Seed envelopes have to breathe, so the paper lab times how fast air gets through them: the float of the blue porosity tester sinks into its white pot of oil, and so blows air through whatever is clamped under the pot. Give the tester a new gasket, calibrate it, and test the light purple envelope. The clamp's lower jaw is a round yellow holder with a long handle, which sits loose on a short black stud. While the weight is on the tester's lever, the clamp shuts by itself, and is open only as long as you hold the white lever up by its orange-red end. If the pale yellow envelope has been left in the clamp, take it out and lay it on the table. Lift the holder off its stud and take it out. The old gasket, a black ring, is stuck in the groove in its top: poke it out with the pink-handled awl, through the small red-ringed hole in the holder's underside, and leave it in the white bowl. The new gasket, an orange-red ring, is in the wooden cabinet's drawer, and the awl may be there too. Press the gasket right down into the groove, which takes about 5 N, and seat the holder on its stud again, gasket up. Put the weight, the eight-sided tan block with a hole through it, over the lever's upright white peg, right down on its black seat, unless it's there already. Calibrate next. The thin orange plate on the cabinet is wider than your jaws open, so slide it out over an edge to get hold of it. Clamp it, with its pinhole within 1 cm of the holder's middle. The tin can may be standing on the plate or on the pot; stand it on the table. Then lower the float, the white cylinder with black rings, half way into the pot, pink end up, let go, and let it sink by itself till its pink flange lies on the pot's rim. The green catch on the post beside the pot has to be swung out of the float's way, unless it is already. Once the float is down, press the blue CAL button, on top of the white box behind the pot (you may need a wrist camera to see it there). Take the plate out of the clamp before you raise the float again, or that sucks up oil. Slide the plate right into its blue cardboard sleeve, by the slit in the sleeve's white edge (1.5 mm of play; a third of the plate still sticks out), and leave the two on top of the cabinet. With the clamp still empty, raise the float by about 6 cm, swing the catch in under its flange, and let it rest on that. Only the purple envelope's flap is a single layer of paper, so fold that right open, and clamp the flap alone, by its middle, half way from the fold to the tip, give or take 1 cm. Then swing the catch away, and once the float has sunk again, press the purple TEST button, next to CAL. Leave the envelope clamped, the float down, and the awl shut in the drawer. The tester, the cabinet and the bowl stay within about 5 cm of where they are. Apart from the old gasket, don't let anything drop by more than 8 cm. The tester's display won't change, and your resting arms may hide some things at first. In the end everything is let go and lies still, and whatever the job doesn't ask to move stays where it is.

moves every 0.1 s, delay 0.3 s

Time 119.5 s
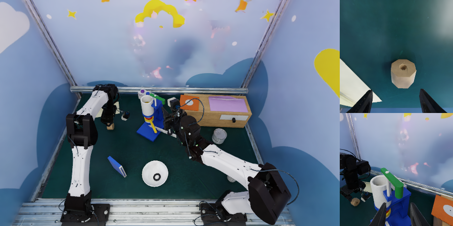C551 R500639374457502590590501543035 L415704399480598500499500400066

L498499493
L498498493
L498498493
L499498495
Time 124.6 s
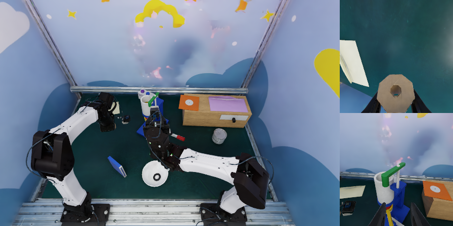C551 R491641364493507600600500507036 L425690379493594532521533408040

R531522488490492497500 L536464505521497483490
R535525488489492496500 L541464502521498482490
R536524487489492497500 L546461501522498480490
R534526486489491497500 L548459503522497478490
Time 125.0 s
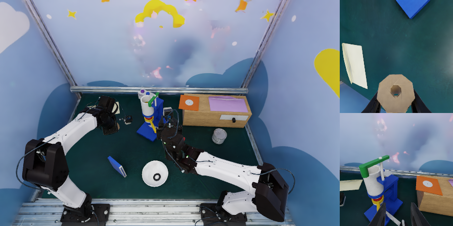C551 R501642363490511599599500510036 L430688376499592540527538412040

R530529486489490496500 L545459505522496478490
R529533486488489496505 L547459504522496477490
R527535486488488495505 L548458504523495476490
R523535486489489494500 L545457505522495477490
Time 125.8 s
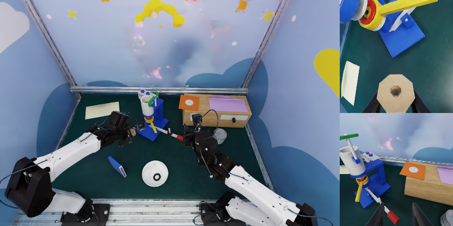C551 R527650358482524595598501519040 L455685365520580556541545420040

R513544486490486496505 L536455517519486473490
R512543487490487496500 L533454518518487474490
R511543486490486496505 L534457519516487474490
R509542486491485497500 L532462521514485474490
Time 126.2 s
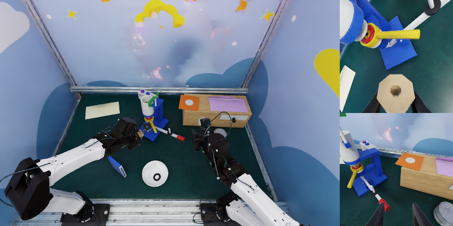C551 R537659356477532592597500524041 L467684362527572564554544428040

R509541486491486497500 L529467521512486476490
R510541487491489498500 L529467520512486476490
R511539489491491499500 L527463521512486475490
R517542491491493500500 L529460521513486475490
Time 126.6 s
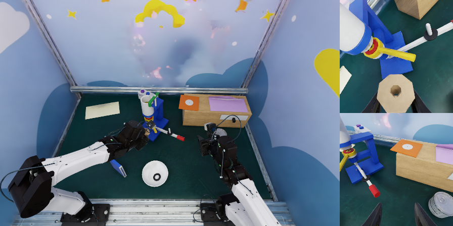C551 R546670355474539588596500529046 L475682363530564570567538437040

R512534492492494500500 L525459521513489477490
R502518494496494500500 L530457522513487474490
R494502497501493499500 L536455523513484471490
R493499497501495500500 L543454524514482467490
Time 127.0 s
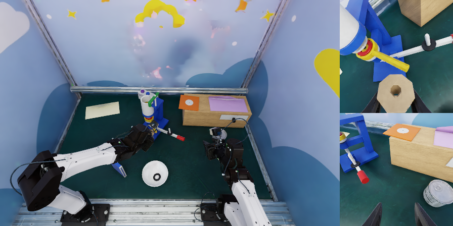C551 R554680354474547584596500529046 L480685363528562573578530445040

R494499497501496500500 L546454524513481465490
R494499497501496501500 L543453525513479464490
R495500497500497501500 L542452525513478463490
R495499497500497501500 L536457528513480467490
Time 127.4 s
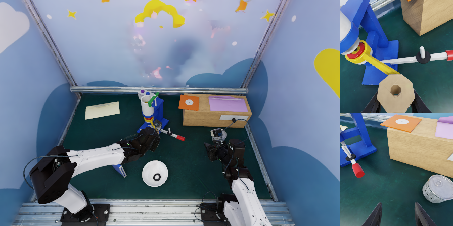C551 R555683354473549583595500531046 L489686364527558577587519455040

R494500497500497501500 L530462529512484471490
R495500497500497501500 L523466529512487475490
R496500497 L517465525512490479490
R497501498 L515464524512492483490
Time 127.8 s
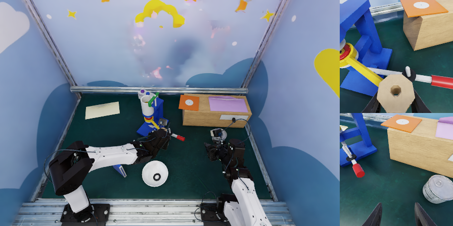C551 R555683354472549583595500532046 L499687368525551582595502470040

R498502498 L514462524512494485490
R499503498 L514462524512495486490
R500503498 L513463523512496487490
R500503499 L513464523511496487490
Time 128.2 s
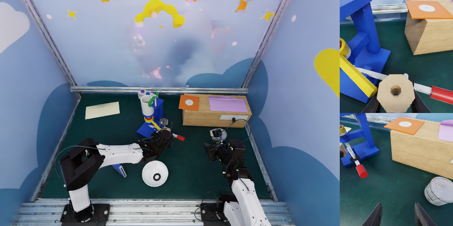C551 R554682353470548582594501534046 L502690371523549584597495476040

R500502499 L514464524512497486490
R500502500 L515464525512497486490
L515462524512498486490
L514459523512498486490
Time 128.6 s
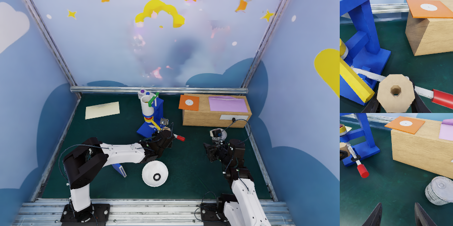C551 R554683353469548582594501534046 L503691372522549585597495478040

L514456522512498486490
L515455521512498486490
L516455519512499486490
L516455518512499486490
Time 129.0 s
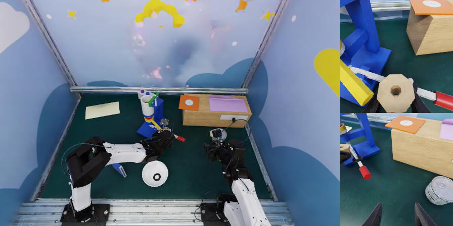C551 R554683353469549582594501535046 L503693373521549585598496478040

L516456517512499486490
L514459515511499487490
L513466511510499488490
L511473508508500490490
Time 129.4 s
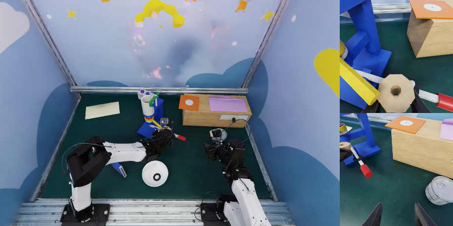C551 R554683353469549582594501535046 L503692374521547586598494479040

L509479505507500491490
L508484502505501493490
L502496499501501497490
L496509496498501503490
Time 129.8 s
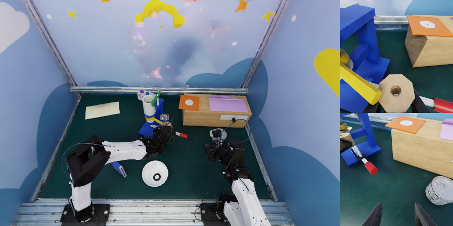C551 R554683353469549582594501535046 L505685378522540589597489480040

L494514495496501505490
L495514494496501505490
L494514494496501505490
L494513495496500505490
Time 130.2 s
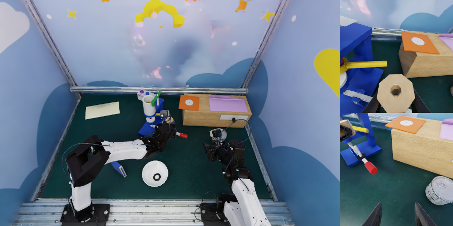C551 R554683353469549582594501535046 L508679380526533591596482479040

L495509496497500504490
L498502498
hold
L500497500
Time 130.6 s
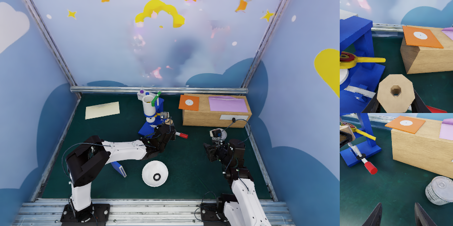C551 R554683353469549582594501534046 L507682379525536590597485479040

L500496500
L500496501
L500496501
L500496501
